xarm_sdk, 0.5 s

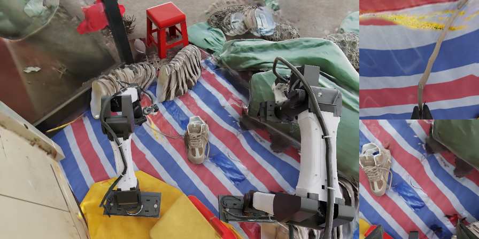R 273 -261 448, 43 0 -91, -3 -100 -1, 71. L 413 281 122, -5 2 -100, -85 -53 3, 3. Camera -109 38 1011, 53 3 -85, 4 -100 0
right.set_servo_cartesian([272.6, -261.5, 447.6, -179.5, -25.2, -1.7])
right.set_gripper_position(659)
left.set_servo_cartesian([412.8, 280.7, 122.1, 178.2, 2.2, -58.0])
left.set_gripper_position(26)

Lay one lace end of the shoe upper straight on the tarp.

right.set_servo_cartesian([274.9, -227.7, 394.0, -180.4, -20.0, -6.0])
right.set_gripper_position(508)
left.set_servo_cartesian([437.6, 330.8, 74.7, 178.8, 0.6, -73.5])
left.set_gripper_position(0)
